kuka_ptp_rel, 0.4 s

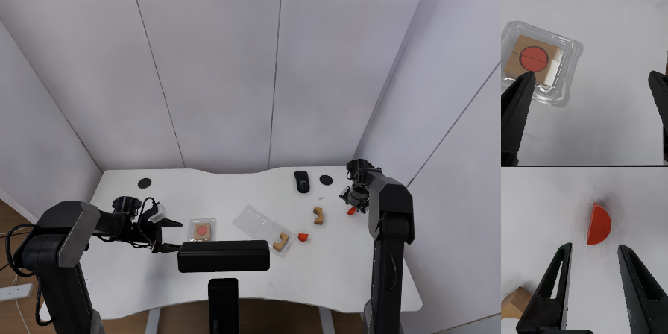R joints -8 136 -107 39 -10 36, 476 -424 61, 22 -20 -96, -71 -70 -1, 36. L joints 1 112 -50 4 -59 56, 324 190 133, 16 -85 -50, -92 -31 23, 88. Camera -46 -36 891, 66 0 -75, 0 -100 0

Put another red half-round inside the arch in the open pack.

R: PTP_REL {A1 -0.14, A2 1.35, A3 -2.89, A4 1.75, A5 -1.69, A6 2.15}
R: GRIP(35.3)
L: GRIP(88.3)
